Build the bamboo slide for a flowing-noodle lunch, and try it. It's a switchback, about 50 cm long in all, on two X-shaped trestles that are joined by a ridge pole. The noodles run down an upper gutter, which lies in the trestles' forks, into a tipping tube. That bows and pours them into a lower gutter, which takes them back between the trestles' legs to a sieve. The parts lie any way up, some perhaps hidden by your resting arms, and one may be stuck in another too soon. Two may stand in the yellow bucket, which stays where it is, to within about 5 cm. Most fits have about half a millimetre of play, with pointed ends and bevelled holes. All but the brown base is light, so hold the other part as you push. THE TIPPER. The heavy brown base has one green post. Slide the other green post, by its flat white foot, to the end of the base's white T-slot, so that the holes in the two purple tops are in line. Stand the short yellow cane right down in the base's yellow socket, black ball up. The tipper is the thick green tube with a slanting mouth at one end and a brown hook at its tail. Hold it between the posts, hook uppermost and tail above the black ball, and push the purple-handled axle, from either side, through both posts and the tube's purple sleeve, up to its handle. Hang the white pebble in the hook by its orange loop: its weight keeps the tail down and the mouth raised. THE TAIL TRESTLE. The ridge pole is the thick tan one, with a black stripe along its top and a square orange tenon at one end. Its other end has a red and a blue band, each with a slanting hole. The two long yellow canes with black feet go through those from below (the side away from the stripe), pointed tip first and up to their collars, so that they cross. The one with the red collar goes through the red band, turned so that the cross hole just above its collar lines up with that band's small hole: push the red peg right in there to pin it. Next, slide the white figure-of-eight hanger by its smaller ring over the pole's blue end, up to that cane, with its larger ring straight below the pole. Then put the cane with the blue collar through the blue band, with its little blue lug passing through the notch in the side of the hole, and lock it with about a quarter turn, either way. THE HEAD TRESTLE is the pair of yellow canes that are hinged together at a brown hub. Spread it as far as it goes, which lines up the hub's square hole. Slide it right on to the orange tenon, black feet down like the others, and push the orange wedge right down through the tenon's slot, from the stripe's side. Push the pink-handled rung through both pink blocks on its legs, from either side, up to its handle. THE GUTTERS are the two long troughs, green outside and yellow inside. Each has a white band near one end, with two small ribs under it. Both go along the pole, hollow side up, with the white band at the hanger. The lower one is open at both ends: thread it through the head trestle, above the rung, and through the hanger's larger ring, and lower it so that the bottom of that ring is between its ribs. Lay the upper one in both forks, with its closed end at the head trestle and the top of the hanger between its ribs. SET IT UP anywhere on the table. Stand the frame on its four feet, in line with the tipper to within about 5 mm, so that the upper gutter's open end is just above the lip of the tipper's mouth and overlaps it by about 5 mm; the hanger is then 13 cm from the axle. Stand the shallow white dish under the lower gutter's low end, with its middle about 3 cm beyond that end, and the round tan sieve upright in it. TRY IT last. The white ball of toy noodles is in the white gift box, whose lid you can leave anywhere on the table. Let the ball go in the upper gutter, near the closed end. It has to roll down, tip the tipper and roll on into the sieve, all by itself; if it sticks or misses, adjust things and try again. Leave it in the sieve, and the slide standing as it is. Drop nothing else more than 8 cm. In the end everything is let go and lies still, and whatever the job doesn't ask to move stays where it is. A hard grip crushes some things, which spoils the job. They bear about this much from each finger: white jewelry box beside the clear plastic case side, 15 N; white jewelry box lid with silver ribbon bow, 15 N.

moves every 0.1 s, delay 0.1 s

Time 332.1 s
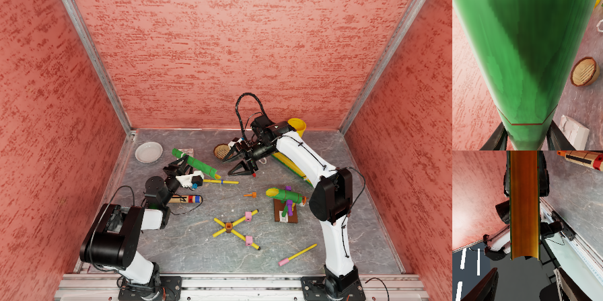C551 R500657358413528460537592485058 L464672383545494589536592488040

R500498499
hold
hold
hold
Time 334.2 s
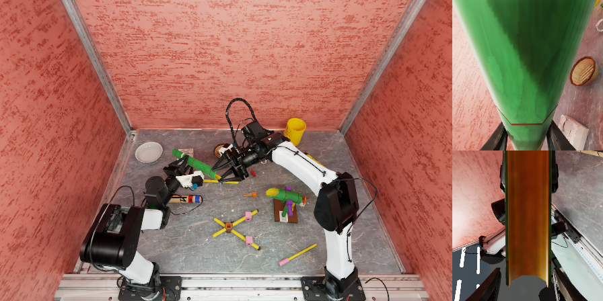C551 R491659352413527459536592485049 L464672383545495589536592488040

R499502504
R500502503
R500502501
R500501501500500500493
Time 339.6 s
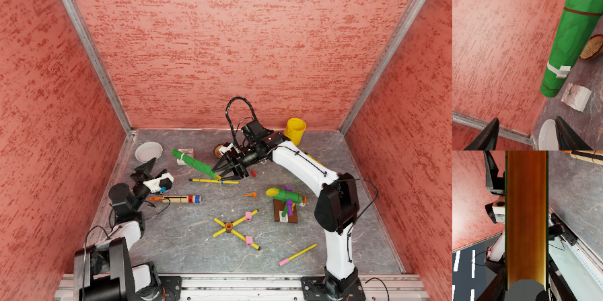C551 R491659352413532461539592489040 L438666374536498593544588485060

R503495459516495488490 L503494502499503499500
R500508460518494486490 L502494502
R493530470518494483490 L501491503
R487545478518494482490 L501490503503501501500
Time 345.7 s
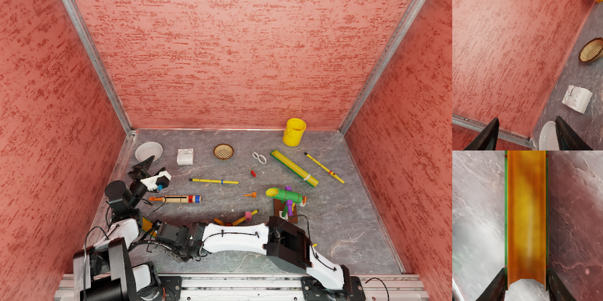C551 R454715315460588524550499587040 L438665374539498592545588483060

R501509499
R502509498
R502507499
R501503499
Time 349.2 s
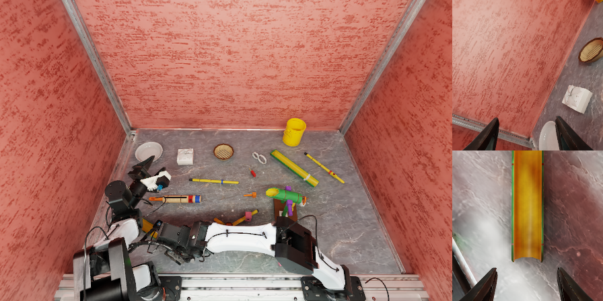C551 R458710313462590523549499587060 L438665374539498592545588483060

R505491497
R505491498
R504490498
R501489499
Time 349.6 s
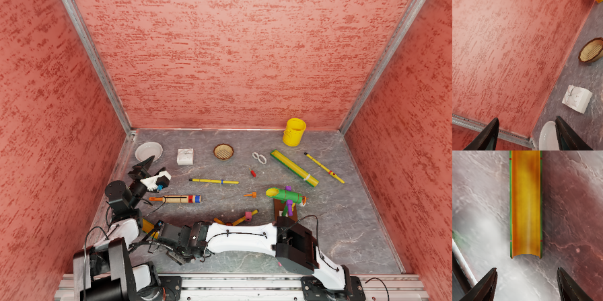C551 R459710313463590523550499587060 L438665374539498592545588483060

R499491499
R499496500
hold
R500502501
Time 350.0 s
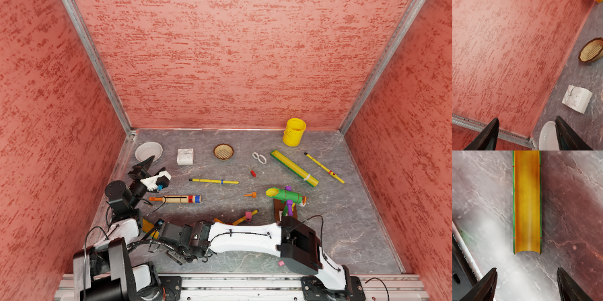C551 R459707312461589523550499587060 L438665374539498592545588483060

R500502500
hold
R500502501
R500502501
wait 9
R497499514499495501500 L492496497501497501500
R494496528498491503500 L483492494502494501500
R493495525498491503500 L485492493502494501500
R490493533498489505500 L486490493502495501500
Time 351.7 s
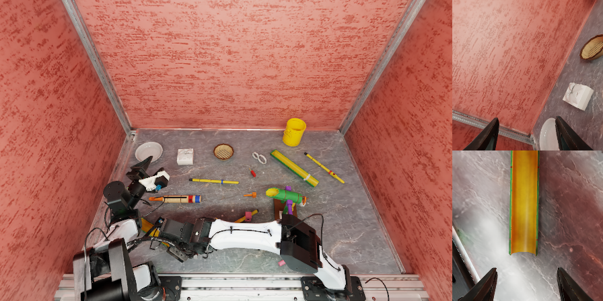C551 R460707316461589521548500588060 L435664373536498593546588484060

R487494532498485506500 L489491493502496501500
R486498524498485505500 L490493495502496501500
R487501527499483506500 L494494496
R489502532500482508500 L498496497
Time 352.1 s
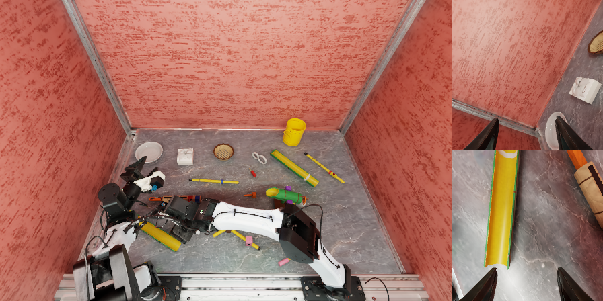C551 R459704328455588518541502591060 L432662372532496595546588488060

R489501535500481509500 L498496498
R490500540501481511500 L498496498
R490498540502480512500 L498496498
R491499536503480512500 L499496498
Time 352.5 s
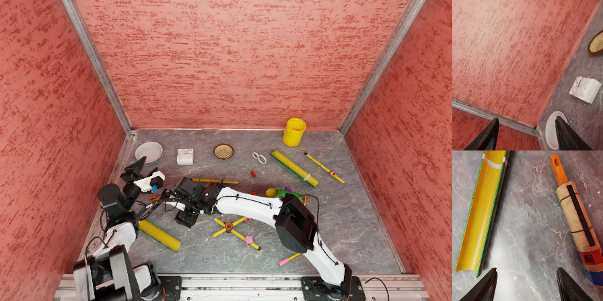C551 R459704341449585512529504596060 L431662372532496595546588488060

R492498534504481512500 L500497499
R493498530505482512500
R493498525504483512500
R493498519504485510500
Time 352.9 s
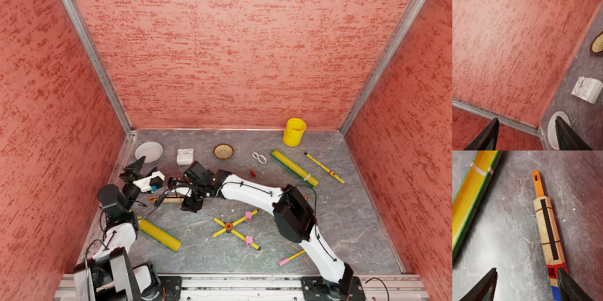C551 R460704354441580508517503599060 L431661371532495595545589489060

R492502514503487509492
R492505510503489508492
R493507508502491507500
R494508508501492506500
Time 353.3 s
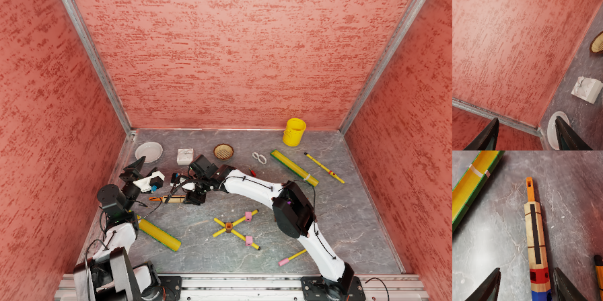C551 R460704359436576505508500600053 L431661371532495595545589489060

R496510507501493506500
R497511507500493505500
R497511506500494505500
R498513505500494504500
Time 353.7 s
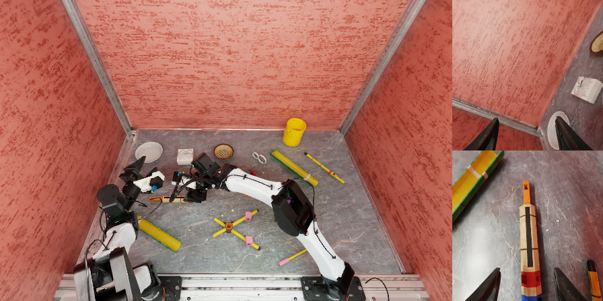C551 R460705362433574505505498600053 L431661371532495595545589489060

R497513503499495503500
R497513500499495503500
R497512499498496502500
R498511498498496502500
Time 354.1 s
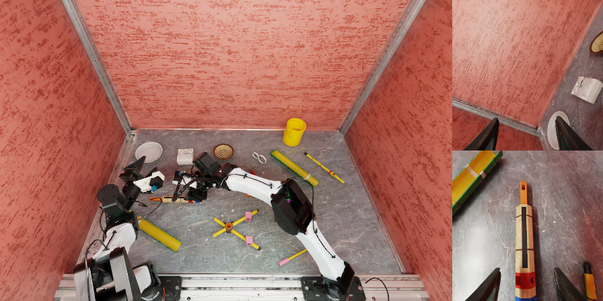C551 R460705364431573505504497600053 L431661371532495595545589489060

R498511498498496502500
R498511498498496502500
R499510499498497501500
R500508499
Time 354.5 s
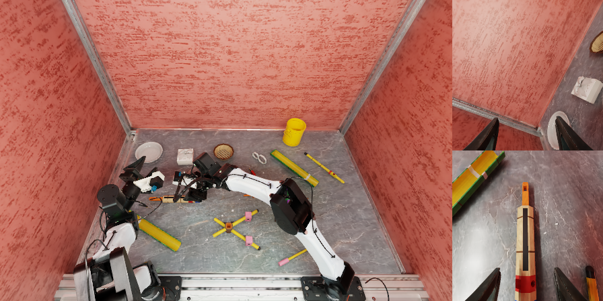C551 R459707363430572503501498600053 L431661371532495595545589489060

R500502499
R499498499
R499497500
R500497500
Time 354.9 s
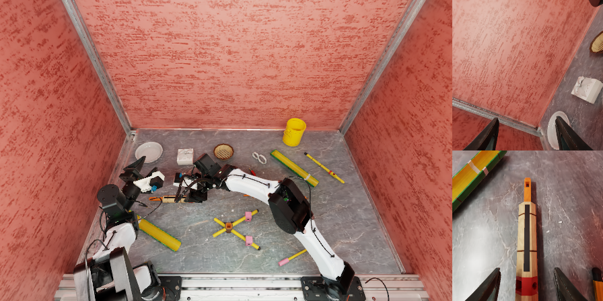C551 R459709363430571501500499600053 L431661371532495595545589489060

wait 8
R493505499
R486512498
R487511499
R484516500
R484517499
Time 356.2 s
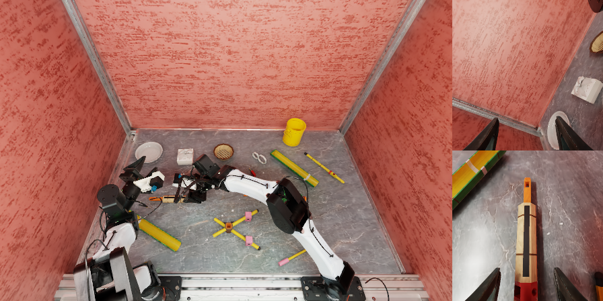C551 R458711363430572500499499600053 L431661371532495595545589489060

R482514501
R486510502
R487508503
R488506503
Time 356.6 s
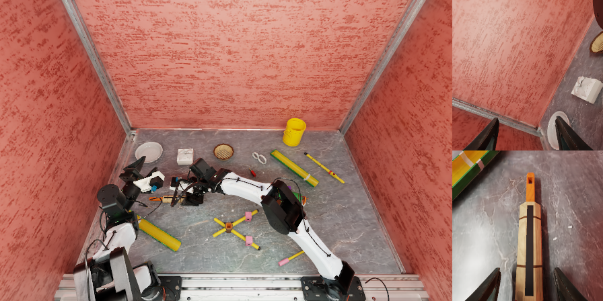C551 R455715362431572500499499600053 L431661371532495595545589489060

R487507503
R487509501
R488511500
R488511501
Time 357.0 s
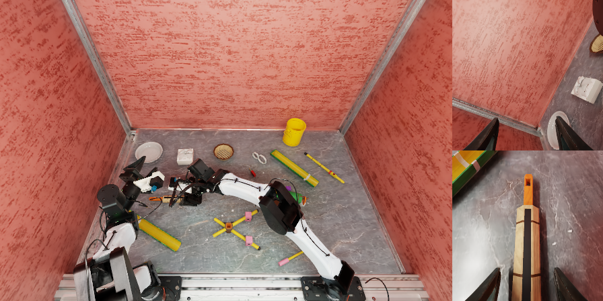C551 R453716363430572500499499600053 L431661371532495595545589489060

R490507501
R492504502
R493502501500502500481
R494502501500502500481
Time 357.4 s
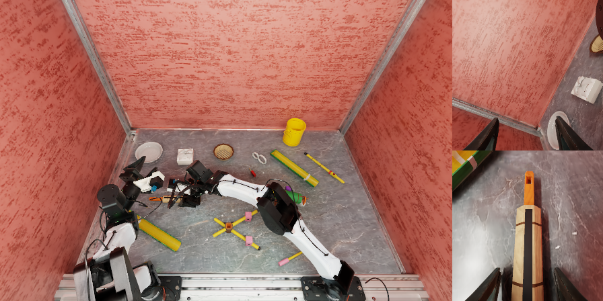C551 R452718363430572500499499600048 L431661371532496595545589489060

R494502501500502500490
R495504501
R496504500
R498504500
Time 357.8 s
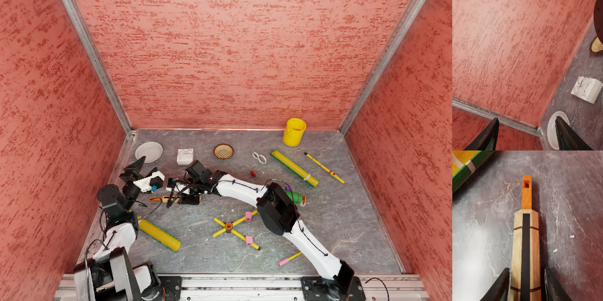C551 R450718363430571501500499600034 L431661371532496595545589489060

R500502500500500500493
R500500501500500500493
hold
hold
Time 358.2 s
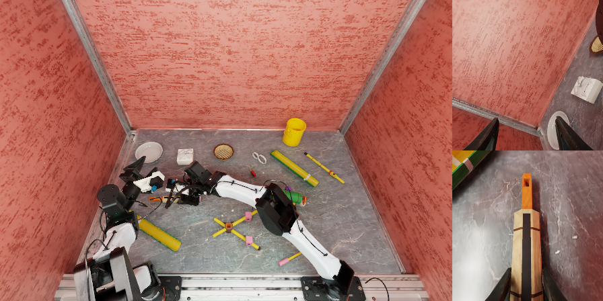C551 R450719363430572501501499600028 L431661371532496595545589489060

hold
hold
R500499500500500500472
R500499500500500500472
